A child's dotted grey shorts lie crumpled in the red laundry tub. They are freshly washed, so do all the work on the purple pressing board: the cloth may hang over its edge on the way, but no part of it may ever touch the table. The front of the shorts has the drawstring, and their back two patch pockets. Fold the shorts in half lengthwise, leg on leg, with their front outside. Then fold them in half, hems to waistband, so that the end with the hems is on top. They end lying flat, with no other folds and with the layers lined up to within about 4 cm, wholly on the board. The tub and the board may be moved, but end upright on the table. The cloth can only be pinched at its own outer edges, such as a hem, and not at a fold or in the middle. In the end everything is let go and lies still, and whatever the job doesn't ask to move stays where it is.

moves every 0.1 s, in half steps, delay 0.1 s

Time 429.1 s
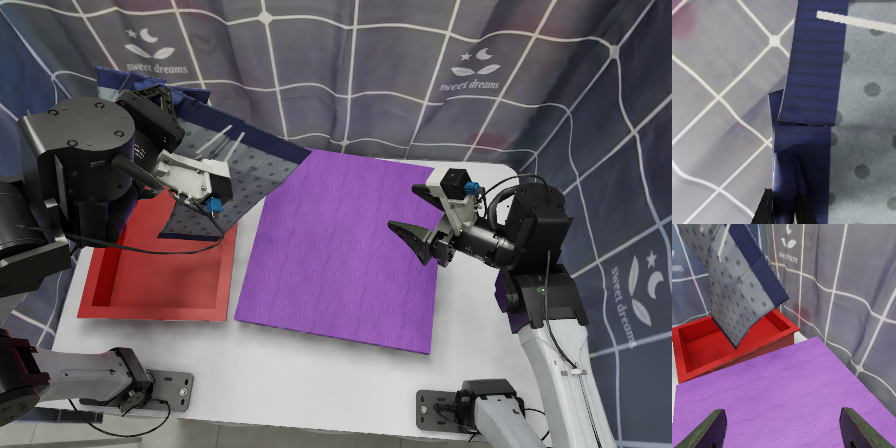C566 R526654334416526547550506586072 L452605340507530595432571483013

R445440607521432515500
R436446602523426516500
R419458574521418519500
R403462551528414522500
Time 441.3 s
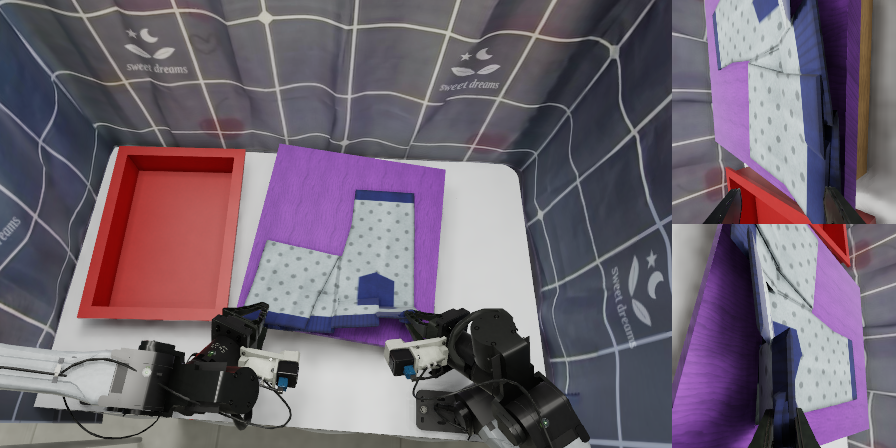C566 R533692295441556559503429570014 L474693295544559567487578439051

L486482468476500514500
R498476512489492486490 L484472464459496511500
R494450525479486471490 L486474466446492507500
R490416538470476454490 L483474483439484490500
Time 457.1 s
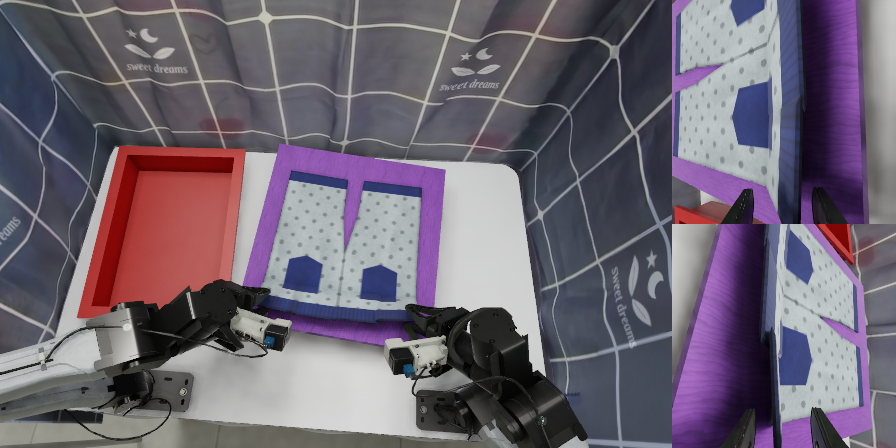C566 R534694295442558557502431572036 L472698302554573542484558420037

R532436483475514482500 L489412484478490514500
R538422498485530494500 L515408493476478500500
R548430508492550513500 L541448503475458486500
R553436515496566527500 L565472513477442473500
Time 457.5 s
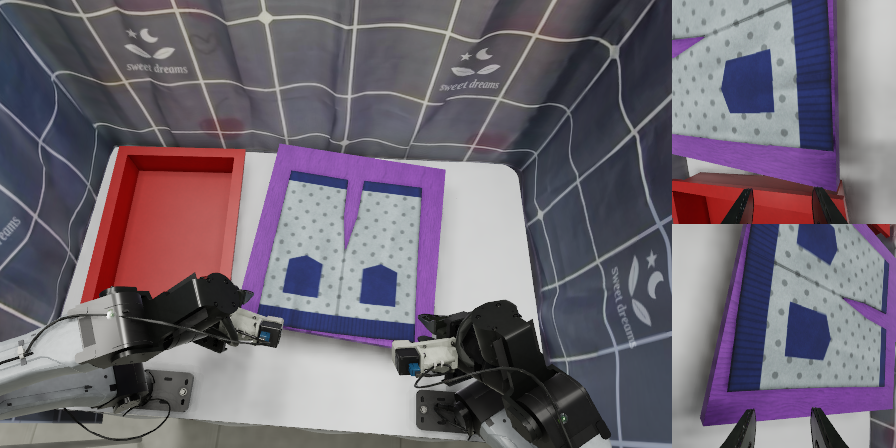C566 R539688290452572550502444583036 L468689299541584536482546413037

R556440519498574535500 L596482528480430465500
R556440517498576539500 L613480544482420463500
R559440523499576541500 L629480553483418462500
R557442525501574542500 L634482559485420462500
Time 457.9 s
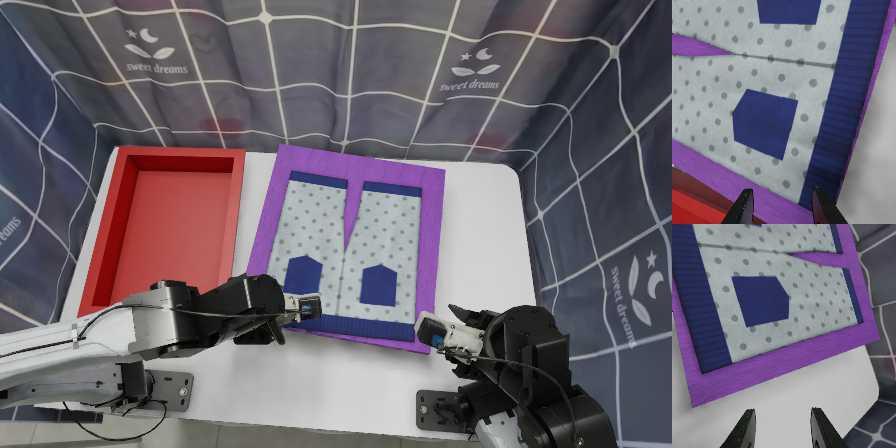C566 R549681293466568565543449575036 L483689302540582540516537409037

R552444530501568542500 L638482562485422462500
R546446535501564544500 L638484562488424464500
R551450548501564544500 L641486564488426464500
R556454557501566544500 L641488565490426463500
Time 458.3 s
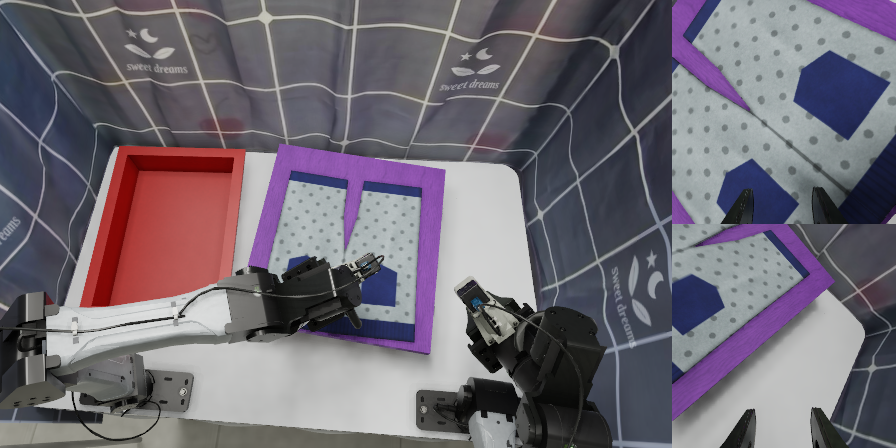C566 R562675300487563577582463545036 L509690312535580550557524422037

R562458569501570544500 L635492568488424464500
R572462575501576542500 L633496569487422462500
R583468585499582543500 L617500569487420460500
R591472592499584541500 L603504572489418457500
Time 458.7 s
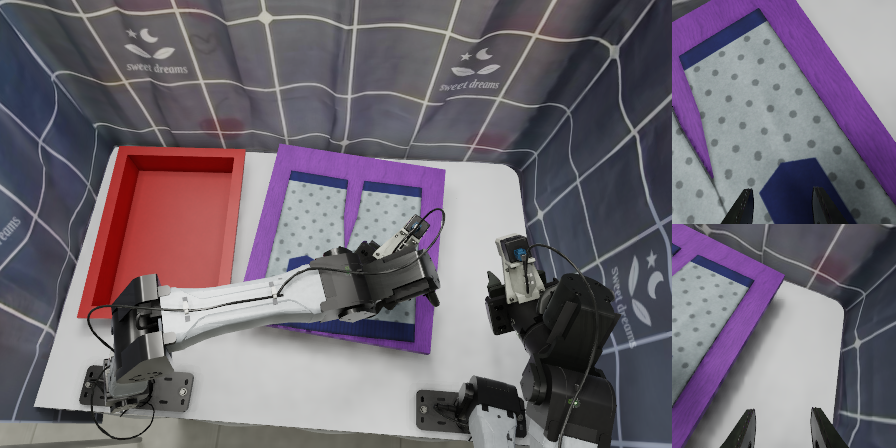C566 R571671312501563578598483513036 L531691321526579555584509447037

R581476584500574535500 L572514569492426463500
R571478569501562528500 L550526569492434467500
R547474541505542517500 L523548563495452481500
R530468519509526507500 L510566557498466490500
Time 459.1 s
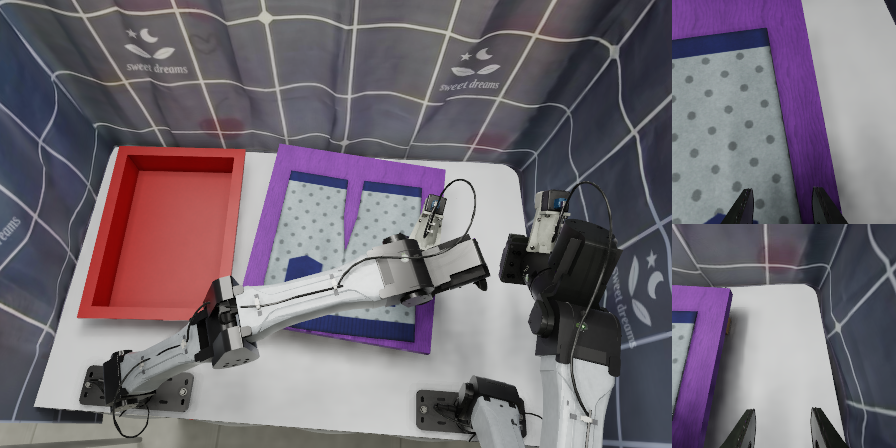C566 R580673323512568572599498485036 L542694327520580557596496473037

R518466509510514500500 L497566541500480498500
R513466508510508498500 L499556529502488500500
R512466508510506498500 L489546520501492504500
R512466508510504496500 L487524518502494502500
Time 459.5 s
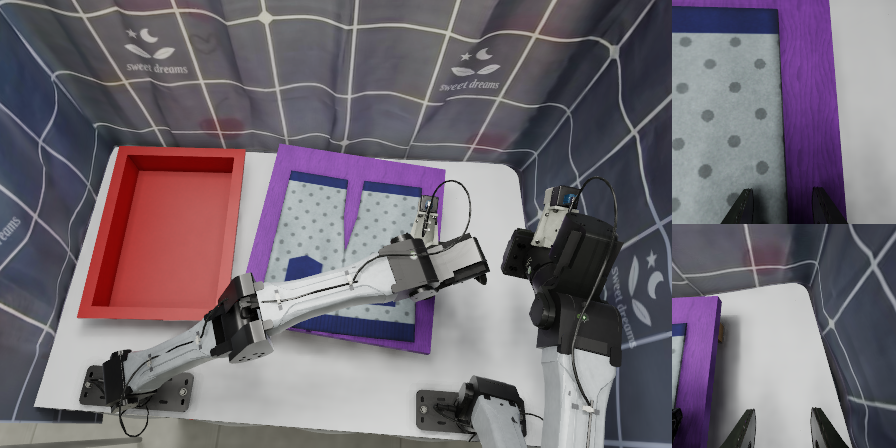C566 R582673324516568571598501478036 L544705331516580558598493482037

R509474507506504497500 L487514518500494502500
R507488503 L485514517501496506500
R504498501 L485514517499496506500
R502502502 L485514517499496506500
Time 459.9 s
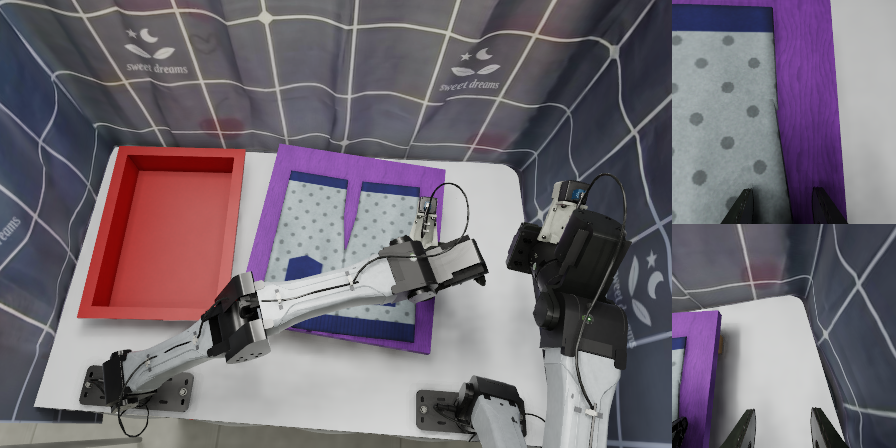C566 R583669325518565573597500476036 L544705331517579559598491483037

L485514517499496506500
L485514517499496506500
L489512516501496504500
L489512516
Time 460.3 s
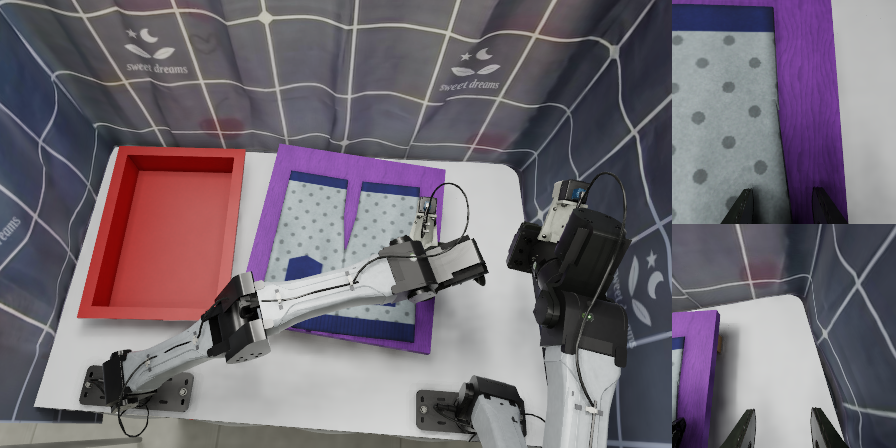C566 R583669325518566573597500476036 L544705331517579559598491483037

L488512514499496504500
L488512514499496504500
L493512509
L497512507
L497510507
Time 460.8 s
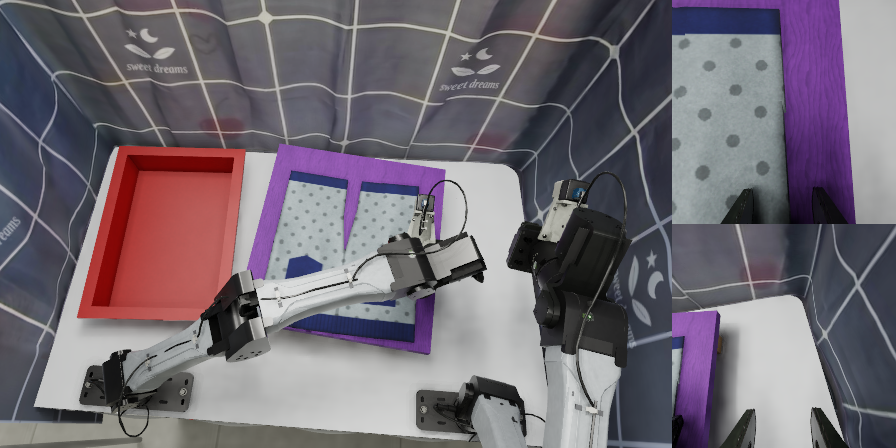C566 R583669325518566573597500476036 L543706332516579559598492485037

L497512507
L497512505500500502464
L497512505500500502464
L498514498499500504488
